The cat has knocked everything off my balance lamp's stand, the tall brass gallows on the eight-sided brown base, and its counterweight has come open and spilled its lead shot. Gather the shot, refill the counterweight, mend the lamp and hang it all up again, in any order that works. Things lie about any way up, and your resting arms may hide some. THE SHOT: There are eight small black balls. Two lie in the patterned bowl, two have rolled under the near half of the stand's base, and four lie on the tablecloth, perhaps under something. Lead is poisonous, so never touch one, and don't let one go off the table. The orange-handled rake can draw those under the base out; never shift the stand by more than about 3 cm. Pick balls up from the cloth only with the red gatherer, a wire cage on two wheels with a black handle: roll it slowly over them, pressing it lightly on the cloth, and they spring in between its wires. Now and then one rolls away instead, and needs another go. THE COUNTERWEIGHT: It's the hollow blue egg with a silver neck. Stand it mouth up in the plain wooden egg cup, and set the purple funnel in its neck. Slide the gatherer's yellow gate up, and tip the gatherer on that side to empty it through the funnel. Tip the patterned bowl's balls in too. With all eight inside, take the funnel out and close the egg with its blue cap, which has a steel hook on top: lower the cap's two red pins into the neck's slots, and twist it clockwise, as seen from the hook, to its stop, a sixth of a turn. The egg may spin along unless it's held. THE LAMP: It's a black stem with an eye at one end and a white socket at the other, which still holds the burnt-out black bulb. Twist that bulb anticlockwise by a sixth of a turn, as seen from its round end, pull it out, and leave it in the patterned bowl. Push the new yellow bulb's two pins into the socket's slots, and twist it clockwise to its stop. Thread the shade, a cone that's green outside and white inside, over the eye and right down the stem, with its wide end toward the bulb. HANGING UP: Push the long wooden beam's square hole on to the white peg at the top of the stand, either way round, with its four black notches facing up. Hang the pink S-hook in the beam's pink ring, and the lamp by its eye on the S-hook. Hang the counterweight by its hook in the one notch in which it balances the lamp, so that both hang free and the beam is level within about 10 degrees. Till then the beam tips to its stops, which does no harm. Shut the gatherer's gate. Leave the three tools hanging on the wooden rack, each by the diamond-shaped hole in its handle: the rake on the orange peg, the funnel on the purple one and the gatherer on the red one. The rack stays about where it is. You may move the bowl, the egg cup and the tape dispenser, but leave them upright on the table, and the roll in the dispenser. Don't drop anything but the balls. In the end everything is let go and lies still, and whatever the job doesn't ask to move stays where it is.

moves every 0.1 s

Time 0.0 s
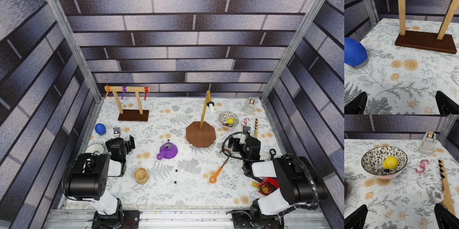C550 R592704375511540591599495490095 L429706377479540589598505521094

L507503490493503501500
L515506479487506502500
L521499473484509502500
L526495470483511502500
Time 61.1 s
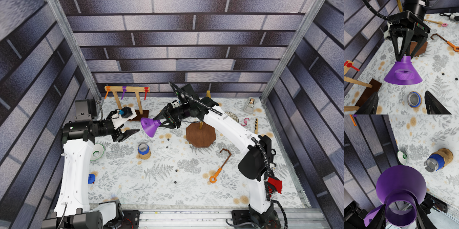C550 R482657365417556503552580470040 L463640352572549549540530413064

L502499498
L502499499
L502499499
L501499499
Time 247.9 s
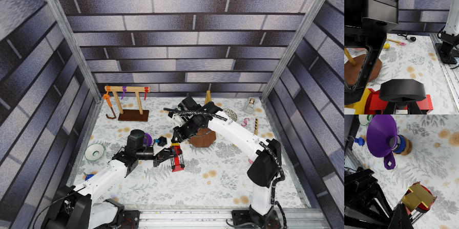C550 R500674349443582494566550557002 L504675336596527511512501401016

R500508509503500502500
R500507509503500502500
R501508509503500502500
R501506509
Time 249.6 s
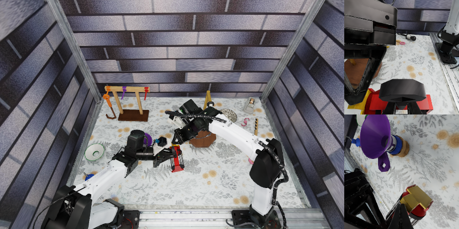C550 R500678350441581496565550557002 L504676336595528512512500401016

R501503502
R501503502
R501503502
R501503501
R501502501
R501502501
R501502501
R501502501
R501502501
R501502501
R501502501
R501502501
R501502501
R501502501
R501502501
R501502501
R501502501
R502495499498500498505 L499501513498492503490
R503488497497500497505 L497503527495484506490
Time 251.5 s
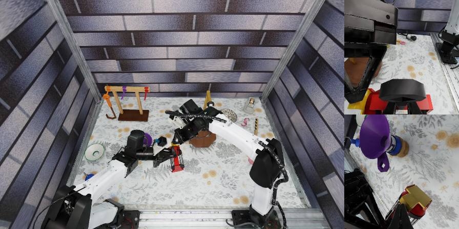C550 R501678351442582497566549557002 L504676336595529513514499401016

R505477496497499497500 L489503549493473508490
R504467491496497499500 L481502567492464510490
R510452484497497502500 L469506575491458511490
R517442480498498504500 L459509576490455510490
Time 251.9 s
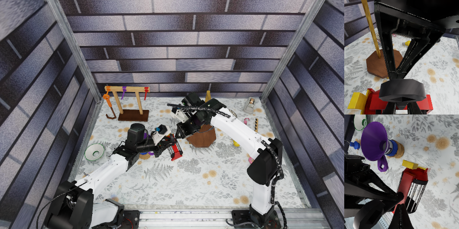C550 R505670354445584499569546556002 L500674353586534538540498409016

R525437470500502503500 L448511574490453509490
R530430461503506503500 L443511571490452508490
R539426453504509503500 L438508568492452507490
R546428451505511504500 L435505565494452505490
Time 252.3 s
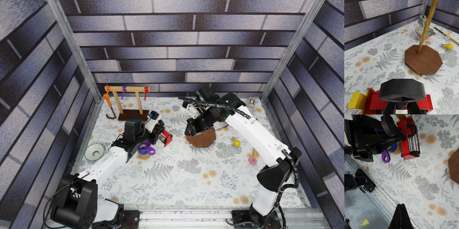C550 R516654348447584507574543552002 L486675373562542566574497433016

R553440456504513502506 L433503560496452504490
R559454462502515501506 L433502557497451503490
R563473476501516498509 L443500550499454502490
R562487485500515496507 L451497545501456502490
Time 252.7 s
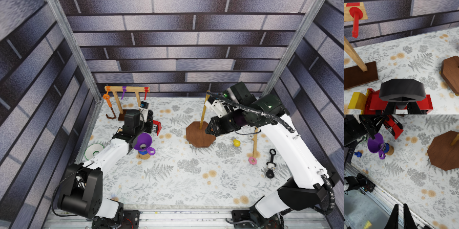C550 R536640341450584523583538541010 L471676389531546583594497467016

R559501498498515494511 L463496538502464502490
R556508508498514493507 L472494534503471502490
R554520516495513493510 L482493530503480502490
R553527520493512493507 L486493528503485502490
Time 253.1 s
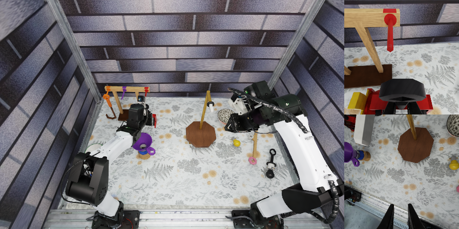C550 R558645348466589530594530519023 L466675399512545588599498487016

R551533519490510493510 L488494519503489502490
R549536519488509494506 L488496511502491502490
R546539519487507496508 L488497506502492502490
R545539519488507498505 L489498505501492502490
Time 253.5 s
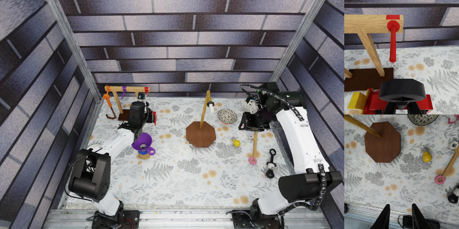C550 R579658355479595521598522498033 L466675401510544589599498489016

R544539520490506499508 L489498505501492502490
R543540523492506500506 L489498505501493502490
R543542523494506500508 L491498505501494502490
R543544523495507500505 L493499503501495501490
